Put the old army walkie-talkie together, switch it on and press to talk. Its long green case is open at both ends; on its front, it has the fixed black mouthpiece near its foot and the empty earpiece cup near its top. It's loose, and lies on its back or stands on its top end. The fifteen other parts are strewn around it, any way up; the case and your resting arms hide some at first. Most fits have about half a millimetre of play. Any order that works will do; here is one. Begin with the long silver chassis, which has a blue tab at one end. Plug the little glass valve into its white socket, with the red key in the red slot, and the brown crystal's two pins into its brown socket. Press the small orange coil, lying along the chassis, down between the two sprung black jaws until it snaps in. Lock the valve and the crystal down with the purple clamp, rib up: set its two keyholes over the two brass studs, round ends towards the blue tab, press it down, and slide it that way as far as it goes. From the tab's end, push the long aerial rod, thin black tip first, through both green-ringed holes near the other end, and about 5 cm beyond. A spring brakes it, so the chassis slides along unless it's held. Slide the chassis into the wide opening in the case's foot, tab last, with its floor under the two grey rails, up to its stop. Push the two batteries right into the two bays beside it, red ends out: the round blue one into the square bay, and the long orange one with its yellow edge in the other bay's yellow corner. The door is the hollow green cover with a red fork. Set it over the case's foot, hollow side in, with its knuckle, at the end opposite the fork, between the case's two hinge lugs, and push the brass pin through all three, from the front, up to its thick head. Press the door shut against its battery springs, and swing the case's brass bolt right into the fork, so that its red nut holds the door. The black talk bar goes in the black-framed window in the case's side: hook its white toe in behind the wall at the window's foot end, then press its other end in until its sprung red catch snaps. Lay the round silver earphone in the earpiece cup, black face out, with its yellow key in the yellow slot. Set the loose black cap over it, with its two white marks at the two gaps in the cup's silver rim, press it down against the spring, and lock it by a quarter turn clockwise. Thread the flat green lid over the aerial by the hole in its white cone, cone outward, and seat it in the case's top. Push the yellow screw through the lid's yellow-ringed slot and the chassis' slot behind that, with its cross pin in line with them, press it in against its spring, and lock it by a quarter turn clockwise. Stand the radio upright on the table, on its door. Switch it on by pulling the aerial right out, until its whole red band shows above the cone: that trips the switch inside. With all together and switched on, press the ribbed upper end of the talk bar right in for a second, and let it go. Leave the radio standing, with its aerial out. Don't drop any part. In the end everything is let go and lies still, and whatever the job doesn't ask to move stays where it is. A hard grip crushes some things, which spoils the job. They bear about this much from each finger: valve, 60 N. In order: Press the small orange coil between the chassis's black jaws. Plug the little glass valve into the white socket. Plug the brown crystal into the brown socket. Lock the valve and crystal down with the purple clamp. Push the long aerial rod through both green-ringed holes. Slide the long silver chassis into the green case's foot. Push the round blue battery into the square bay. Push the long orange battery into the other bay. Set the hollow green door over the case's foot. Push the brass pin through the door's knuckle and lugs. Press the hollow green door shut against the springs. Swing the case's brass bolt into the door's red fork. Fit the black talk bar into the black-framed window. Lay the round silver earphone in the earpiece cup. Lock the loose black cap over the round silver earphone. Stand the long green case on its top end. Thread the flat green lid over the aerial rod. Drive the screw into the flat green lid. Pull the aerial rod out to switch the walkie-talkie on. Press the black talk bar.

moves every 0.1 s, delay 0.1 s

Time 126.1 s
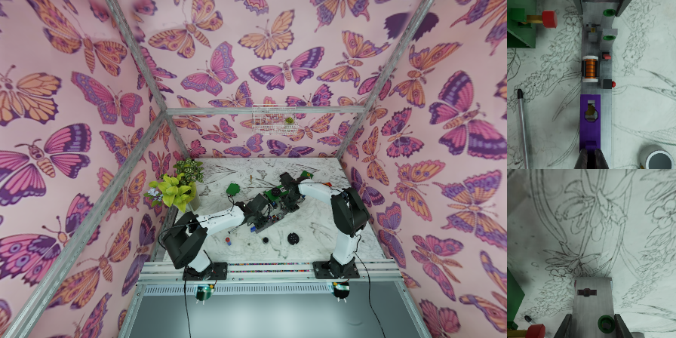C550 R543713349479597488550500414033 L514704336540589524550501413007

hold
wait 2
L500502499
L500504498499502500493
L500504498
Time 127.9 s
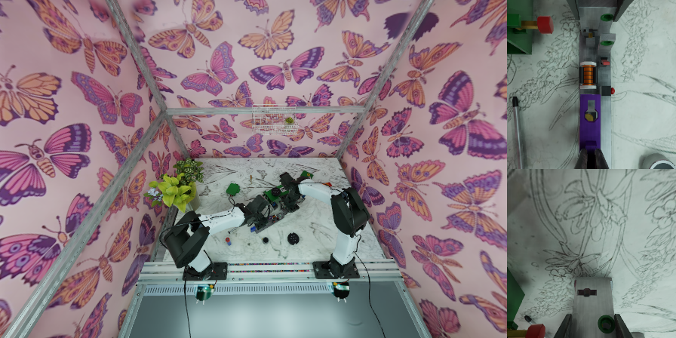C550 R543713349479597488550500414033 L515706337543587524549500413007

L494508496498500503493
L494508496498500503493
L494508496498500503493
L494508496498500503493
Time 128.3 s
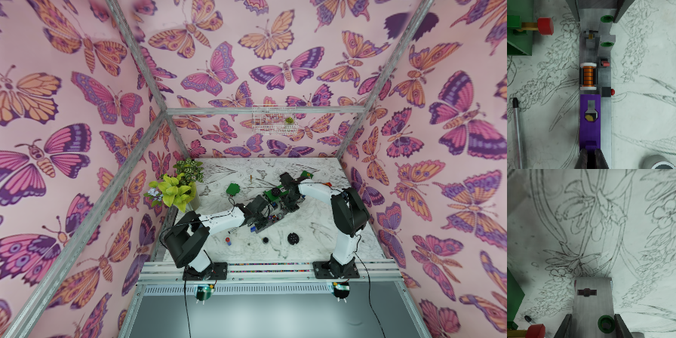C550 R543713349479597488550500414033 L515706337543587525549500413007

L494508496498500503493
L494508496498500503493
L494508496498500503493
L494508496498500503493
L494508496498500503493
L494508496498500503493
L493501497498500503493
L493495498498499503493
L493489498498499503494
L495482499
L496482499
L498484501
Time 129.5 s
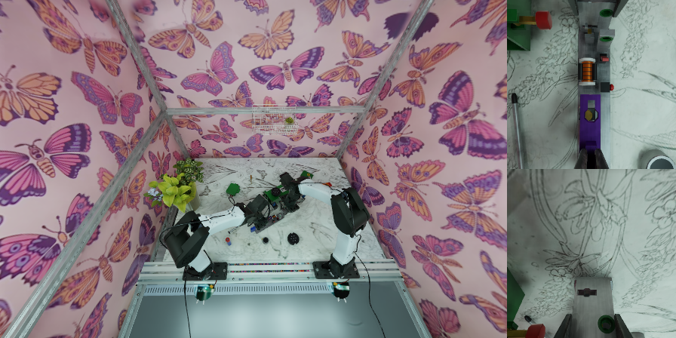C550 R543713349479597488550500414033 L514706336541588522549500413007

L499485502
L500485503
L501484503
L501484503
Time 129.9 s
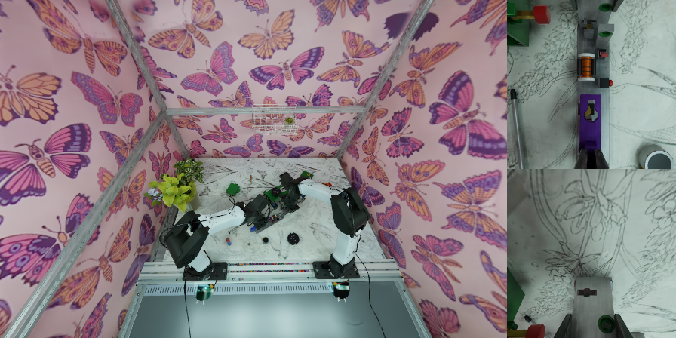C550 R543713349479597488550500414033 L513706335539590521549499413007

L501485504
L504486506503500497493
L506491508504500496493
L505498507503500497493
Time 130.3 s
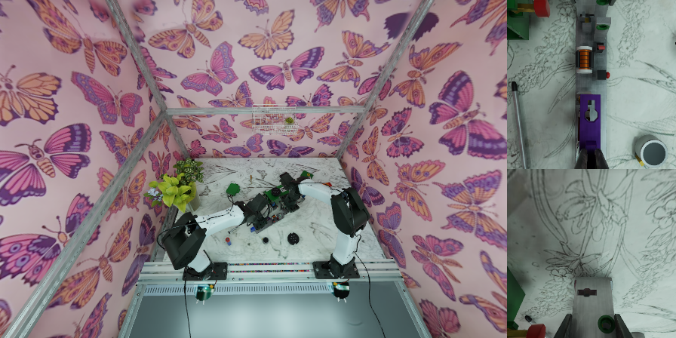C550 R543713349479597488550501414033 L513703335539590521549499413007

L504501505502500498493
L504504505502500498493
L504507504
L504508504
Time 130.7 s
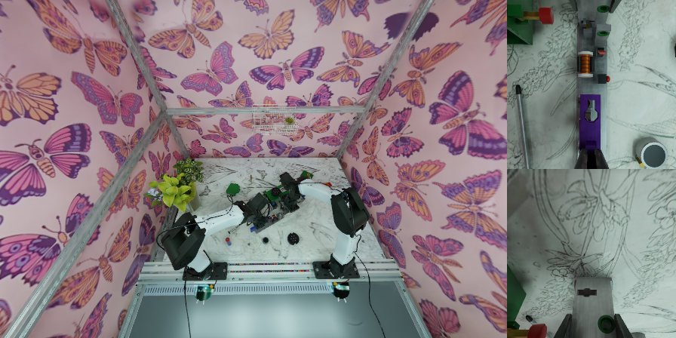C550 R542713349479597489550501414033 L513703335540589522549499413007

L502508503
L501509502
L500510501
L500510501
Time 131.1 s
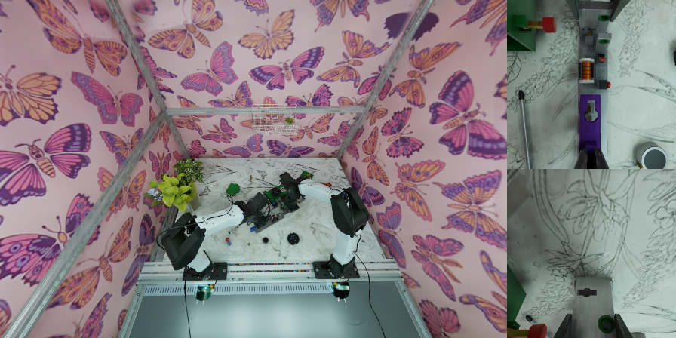C550 R542713349479597489550501414033 L514702336541588523549500413007

L500510500
L500509500
L500507500
L500504501
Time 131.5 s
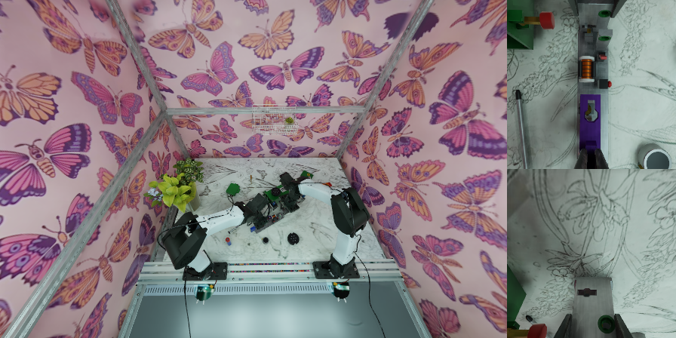C550 R542713349479597489550501414033 L514705336541589523549500413007

hold
hold
hold
hold
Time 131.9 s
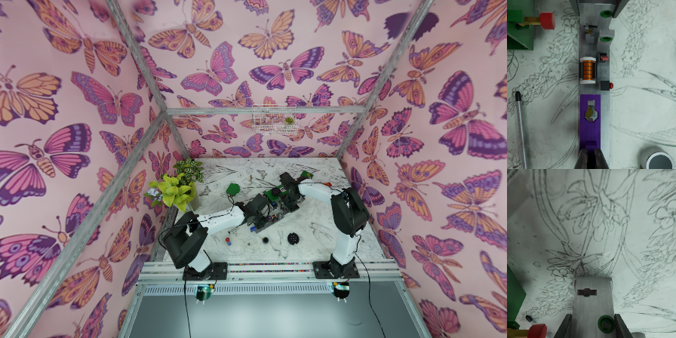C550 R542713349479597489550501414033 L514705336541588523549500413007

hold
L499502499
L499503500501500501493
L500502500
hold
L501500500
L501501500
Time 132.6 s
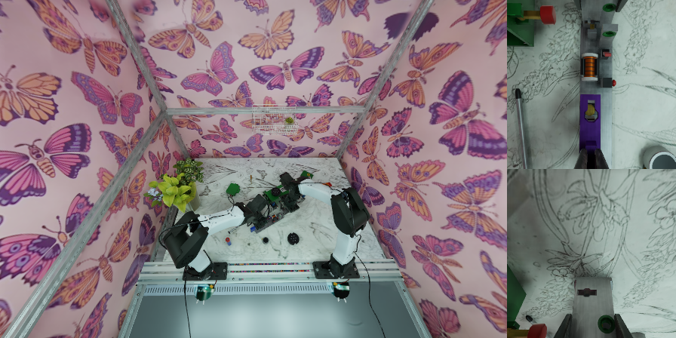C550 R542713349479597489550501414033 L513706336540589524549501413007

L501502499
L501503499
L501504498
L500505498
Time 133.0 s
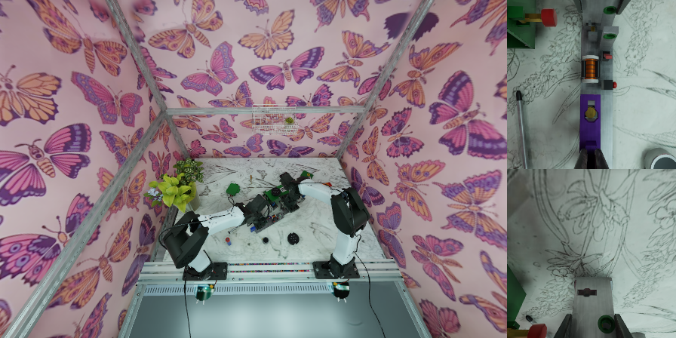C550 R542713349479597489550501414033 L514706337541588524549501413007

L499507498
L498508497
L499506497
L499504496
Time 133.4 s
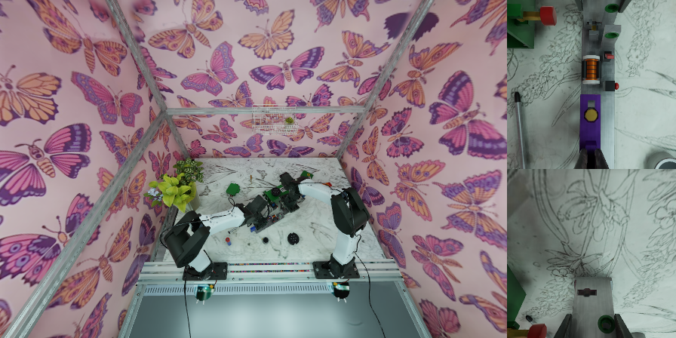C550 R543713349479597489550501414033 L514708337541588525549502413007

L499503497
L499503497
L498502497
L499502497
L498502497
L498502497
L498502498
L498502498
L498502498
L498502498
L498502498
L498503499
L497504500499499500493
L496504499
L496504498
L494504497
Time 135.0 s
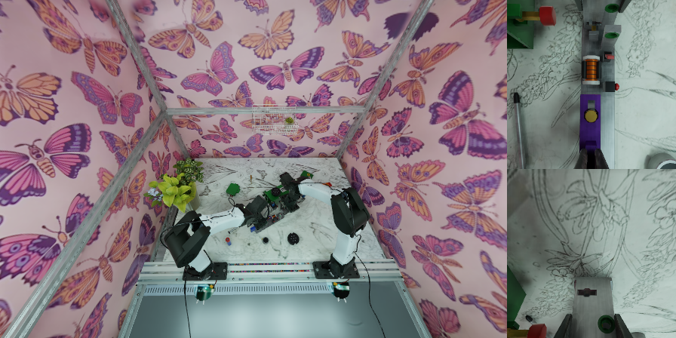C550 R543713349479597488550501414033 L514708337542587525549502413007

L493504496
L491504495
L491503495498501501493
L490503494498500501493
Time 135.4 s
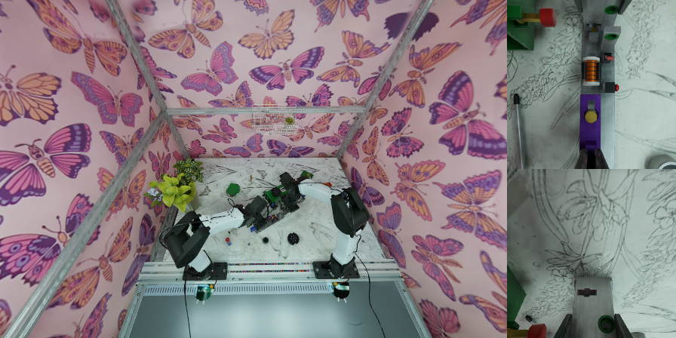C550 R543713349479597488550501414033 L514708337543587526549502413007

L489503494
L489503495
L491503496
L492503496
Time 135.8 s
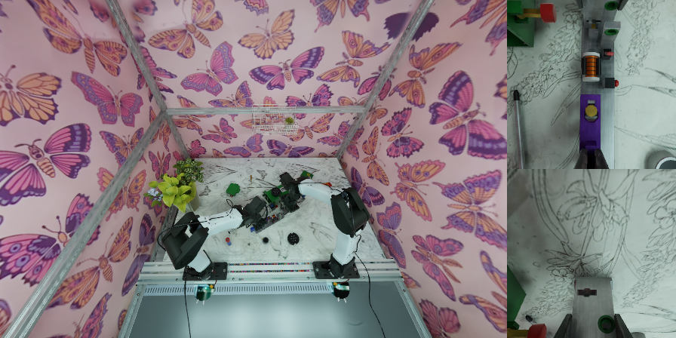C550 R543713349479597488550501414033 L513708336543587525549501413007

L492503496
L492503496
L492503496
L493503497
L495503497
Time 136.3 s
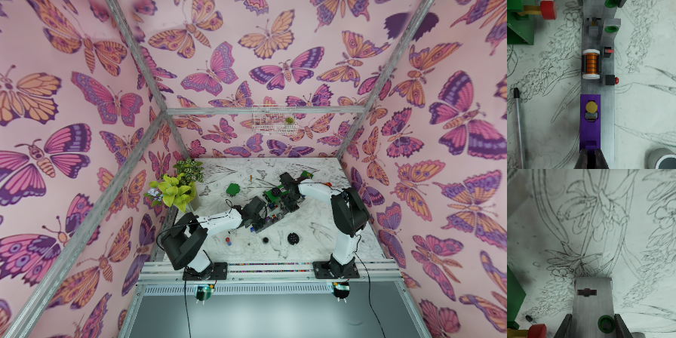C550 R543713349479597488550501414033 L512708336543587525549501413007

L496503498
L496503498
L497503498
L497503498
L498502498
L498502498
L498502498
L498502498
L498502498
L498502498
L498502498
L498502498
L498502498
L498502498
R501500500500500500526 L500500500500500500514
R501500499499501500526 L502498502500500499513
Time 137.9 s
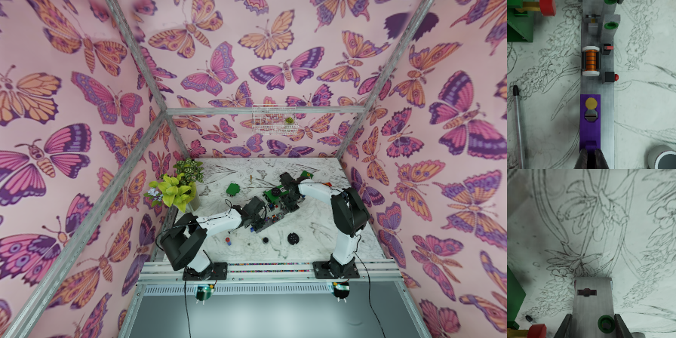C550 R543713349479597488550500414034 L512708335543587524549500413009

R501500500499501500523 L503498502501500499510
R499500502 L504497505
R498500504 L497485502
R498500504 L489473498
